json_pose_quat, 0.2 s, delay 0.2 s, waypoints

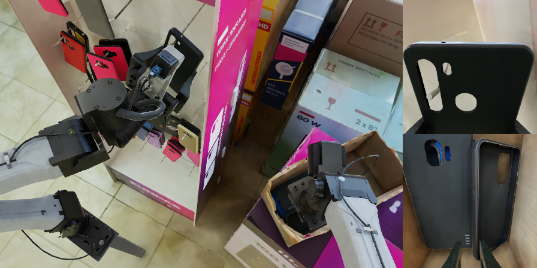R 332 -150 82, 14 1 -99, -55 -83 -8, 22. L 355 210 345, 100 -1 -5, -2 -94 -34, 75. Camera 65 -33 809, 37 24 -90, 54 -84 0
{"right": {"position": [0.332, -0.150, 0.082], "rotation": [0.024, -0.955, 0.289, -0.068], "gripper": 0.022}, "left": {"position": [0.355, 0.210, 0.345], "rotation": [0.115, -0.713, 0.127, -0.680], "gripper": 0.075}}

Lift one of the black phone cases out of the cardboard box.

{"right": {"position": [0.331, -0.151, 0.079], "rotation": [0.022, -0.955, 0.289, -0.063], "gripper": 0.021}, "left": {"position": [0.357, 0.209, 0.340], "rotation": [0.110, -0.714, 0.127, -0.679], "gripper": 0.061}}
